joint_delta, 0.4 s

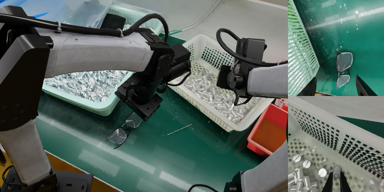R joints -1 91 38 5 7 7, 384 -254 54, 68 -12 -73, -18 -98 0, 10. L joints -49 102 72 -66 -15 -16, 228 38 76, 14 24 -96, -53 -80 -27, 62. Camera -105 -29 611, 57 6 -82, 10 -99 0

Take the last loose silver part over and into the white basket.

R497514483504499503517 L500500499501500500501
